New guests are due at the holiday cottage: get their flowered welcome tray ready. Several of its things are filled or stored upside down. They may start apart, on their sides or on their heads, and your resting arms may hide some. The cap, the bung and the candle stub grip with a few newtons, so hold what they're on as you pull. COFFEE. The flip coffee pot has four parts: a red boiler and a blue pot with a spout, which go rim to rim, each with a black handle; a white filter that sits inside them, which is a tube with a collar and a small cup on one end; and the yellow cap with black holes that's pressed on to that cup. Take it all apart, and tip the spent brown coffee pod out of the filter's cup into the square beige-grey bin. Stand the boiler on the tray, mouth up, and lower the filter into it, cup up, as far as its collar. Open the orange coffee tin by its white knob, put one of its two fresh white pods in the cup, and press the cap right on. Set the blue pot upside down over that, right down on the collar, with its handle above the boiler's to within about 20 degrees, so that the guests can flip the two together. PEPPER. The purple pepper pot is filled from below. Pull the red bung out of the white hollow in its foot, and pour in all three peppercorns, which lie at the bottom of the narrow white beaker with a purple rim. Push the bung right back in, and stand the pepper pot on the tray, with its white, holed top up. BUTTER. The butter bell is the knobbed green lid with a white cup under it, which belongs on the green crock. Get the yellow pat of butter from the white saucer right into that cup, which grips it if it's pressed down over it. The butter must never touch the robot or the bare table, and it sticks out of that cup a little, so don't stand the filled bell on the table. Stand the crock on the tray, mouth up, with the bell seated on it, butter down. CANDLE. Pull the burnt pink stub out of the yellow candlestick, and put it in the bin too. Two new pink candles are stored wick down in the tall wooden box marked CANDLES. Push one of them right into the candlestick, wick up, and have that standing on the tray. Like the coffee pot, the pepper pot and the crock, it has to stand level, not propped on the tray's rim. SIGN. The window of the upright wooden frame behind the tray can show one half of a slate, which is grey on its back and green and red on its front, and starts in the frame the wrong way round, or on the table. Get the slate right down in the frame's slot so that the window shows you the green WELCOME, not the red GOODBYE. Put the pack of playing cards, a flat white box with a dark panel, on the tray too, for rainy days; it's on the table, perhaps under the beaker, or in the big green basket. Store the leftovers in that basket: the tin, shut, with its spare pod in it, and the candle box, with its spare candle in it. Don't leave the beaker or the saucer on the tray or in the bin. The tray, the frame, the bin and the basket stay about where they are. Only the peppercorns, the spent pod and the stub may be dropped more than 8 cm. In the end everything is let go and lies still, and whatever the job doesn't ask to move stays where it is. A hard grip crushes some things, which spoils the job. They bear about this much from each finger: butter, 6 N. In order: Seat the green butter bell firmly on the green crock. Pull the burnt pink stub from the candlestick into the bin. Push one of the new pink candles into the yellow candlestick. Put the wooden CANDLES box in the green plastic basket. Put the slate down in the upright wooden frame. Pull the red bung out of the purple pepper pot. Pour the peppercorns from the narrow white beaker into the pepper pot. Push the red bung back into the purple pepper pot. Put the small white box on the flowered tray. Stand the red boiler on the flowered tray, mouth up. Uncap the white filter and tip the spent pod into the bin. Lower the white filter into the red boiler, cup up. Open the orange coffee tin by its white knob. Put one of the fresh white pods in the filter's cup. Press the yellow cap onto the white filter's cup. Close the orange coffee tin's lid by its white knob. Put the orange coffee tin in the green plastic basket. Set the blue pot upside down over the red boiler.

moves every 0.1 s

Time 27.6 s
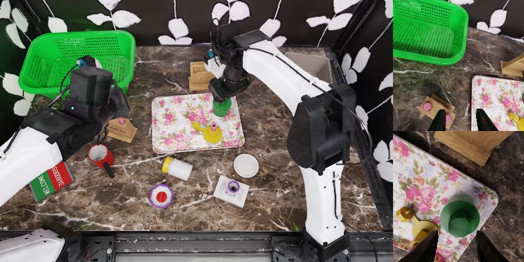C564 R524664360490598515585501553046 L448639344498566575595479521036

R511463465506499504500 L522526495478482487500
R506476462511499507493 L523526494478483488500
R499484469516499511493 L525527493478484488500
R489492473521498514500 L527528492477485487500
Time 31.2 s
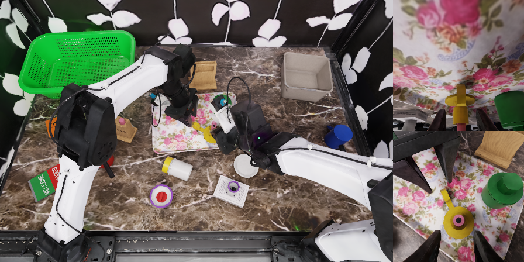C564 R518666335459571557581500558040 L499673345535593486541499591036

hold
L501498501
L501498502
L501499502
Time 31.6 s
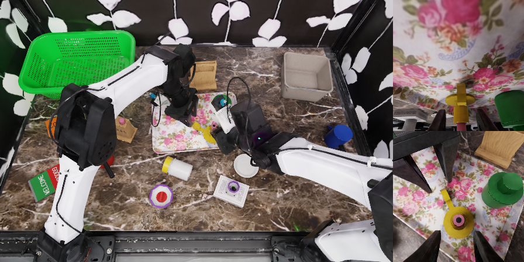C564 R518667335459571557581500558040 L499673345535592486541498591036

hold
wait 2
L504506498
L506511497500501500500
L507512497
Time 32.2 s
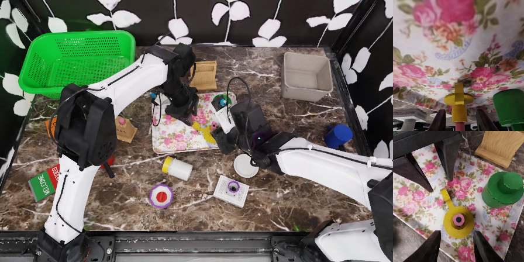C564 R518667335459571557581500558040 L499673345536592487541497591036

L507516496
L506518494
L505519495
L504517496
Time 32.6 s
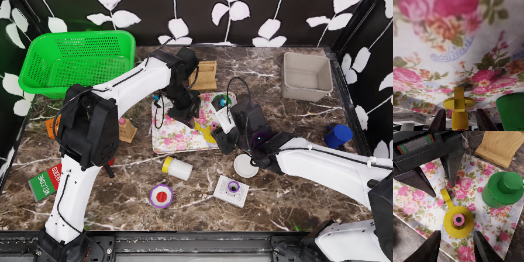C564 R518667335459571557581500558040 L501676345536592486542497591036

L504516497
L504516496
L504515495
L503513496
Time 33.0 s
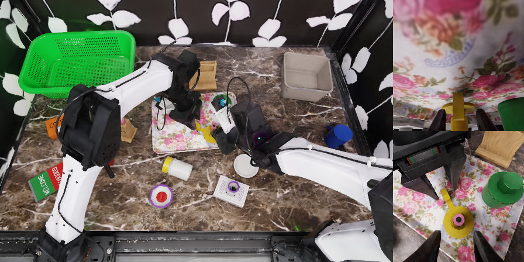C564 R518667335459571557581500558040 L502678344536592486542497591036

L502510496
L500509497
L500508497
L500508496
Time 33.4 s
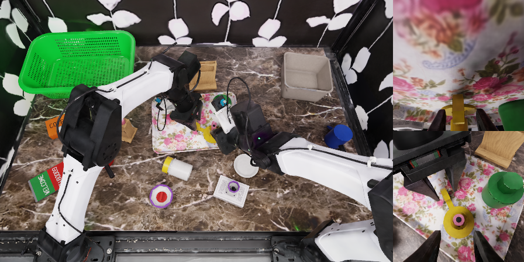C564 R518667335459571557581500558040 L502679344536592486542497591036

L500507497
L500505498
L500503499
hold
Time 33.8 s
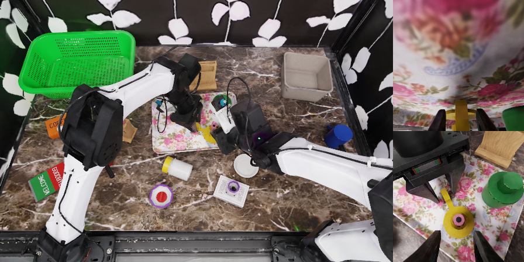C564 R518667335459571557581500558040 L502681344535592486542498591036

hold
hold
hold
R498504505 L500499500500501500464
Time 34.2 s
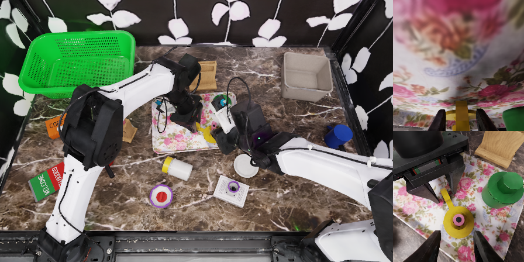C564 R518667335459571557581500558040 L502681344535592486542498591026

R495508508 L500499500500501500464
R494509509 L500499500500501500486
R492506510 L500499500500501500489
R491501512503500501500 L500499500500500499489
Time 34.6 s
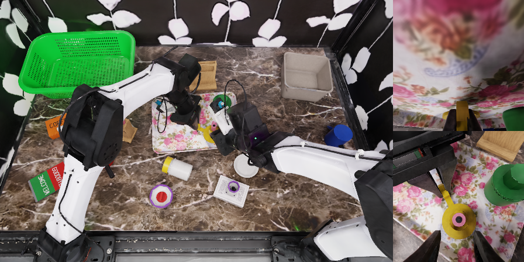C564 R517671335460573555581500558040 L502681344535592486542498591012

R491499513504500502500 L500499500500500500489
R492500512503500502500
R492500511503500501500
R492501512503500501500
